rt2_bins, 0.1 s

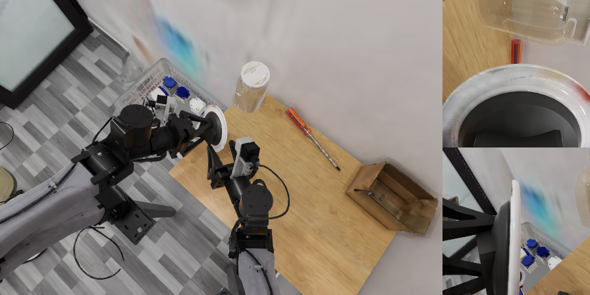R 296 102 138, 46 87 -20, 78 -50 -38, 58. L 300 162 146, 81 -40 -42, 43 -8 90, 53. Camera 174 -1 715, 20 17 -96, 65 -76 0

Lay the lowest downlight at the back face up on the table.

0 128 128 128 128 128 128 97 128 128 128 128 128 128 220
